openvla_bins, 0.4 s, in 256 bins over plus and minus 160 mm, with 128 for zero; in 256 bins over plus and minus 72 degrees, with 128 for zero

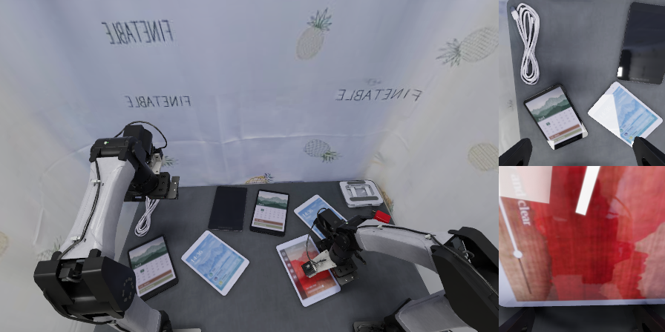R 269 327 769, 4 67 74, -33 -69 64, 91. L -261 89 690, 2 49 87, 100 -5 0, 92. Camera 812, -3 -67 -74

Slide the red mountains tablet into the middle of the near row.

107 138 119 128 138 140 255 128 128 128 128 128 128 255
